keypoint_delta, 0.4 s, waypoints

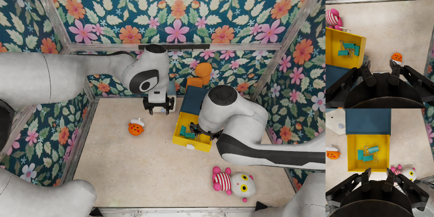R 175 625 372, 6 98 21, 96 0 -28, 51. L -21 608 492, 1 100 0, -100 1 3, 62. Camera 889, -1 76 65, 100 1 0

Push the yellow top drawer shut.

R446549475504499499495499501 L501500499500500500500500500
